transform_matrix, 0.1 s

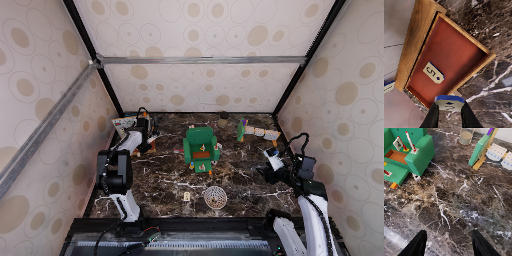R 222 -281 177, 66 34 -67, 47 -88 1, 55. L 397 348 76, 29 25 -93, -65 -66 -38, 29. Camera -123 63 884, 64 -1 -77, -1 -100 1
right matrix: 0.589 0.466 0.660 0.222 0.318 -0.885 0.341 -0.281 0.743 0.009 -0.669 0.177; gripper: 0.055
left matrix: 0.704 -0.650 0.287 0.397 -0.710 -0.659 0.247 0.348 0.028 -0.377 -0.926 0.076; gripper: 0.029

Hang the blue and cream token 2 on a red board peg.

right matrix: 0.588 0.466 0.661 0.222 0.317 -0.885 0.341 -0.281 0.744 0.009 -0.668 0.177
left matrix: 0.791 -0.347 0.504 0.424 -0.490 -0.852 0.182 0.353 0.367 -0.391 -0.844 0.113; gripper: 0.000
